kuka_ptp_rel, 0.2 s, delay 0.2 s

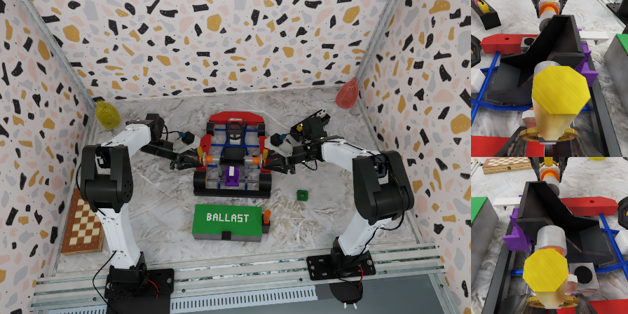R joints 7 98 55 -20 -59 -58, 328 -114 107, 12 88 -45, 99 -14 -2, 38. L joints -7 120 84 -57 62 91, 356 108 108, -12 -88 -46, -99 13 2, 38. Camera -157 17 910, 54 -3 -84, -8 -100 -2

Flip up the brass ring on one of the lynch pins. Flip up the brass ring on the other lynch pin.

R: PTP_REL {A1 0.42, A2 -0.23, A3 1.46, A4 -4.51, A5 3.10, A6 -1.68}
R: GRIP(26.8)
L: PTP_REL {A1 -0.48, A2 -0.41, A3 0.75, A4 -0.91, A5 -2.79, A6 -1.10}
L: GRIP(26.9)
